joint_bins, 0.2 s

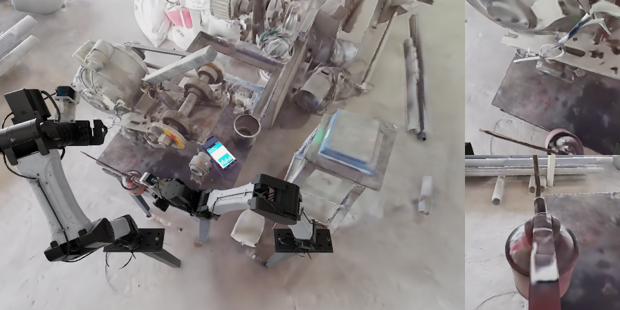R joints 79 115 68 27 14 4, 152 239 140, 41 85 -33, 90 -43 1, 16. L joints 24 70 105 -88 16 19, 238 368 366, 63 -1 -78, 0 -100 1, 95. Camera -171 -41 978, 48 -1 -88, 0 -100 1

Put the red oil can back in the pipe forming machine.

126 145 150 126 128 127 0 128 128 128 128 128 128 255
